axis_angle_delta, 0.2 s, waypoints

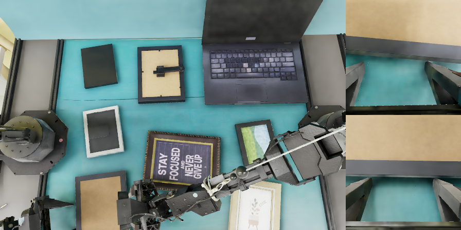R -205 160 14, -10 64 -76, 99 14 -1, 65. L -225 338 14, 16 -75 -64, -98 -21 1, 65. Camera -161 32 830, 29 0 -96, -2 -100 0

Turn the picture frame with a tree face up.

right position: 0.7 0.4 -0.1; rotation: -0.23 0.15 -0.96 0.7
left position: 0.2 -0.8 0.1; rotation: -0.20 0.33 0.92 0.6
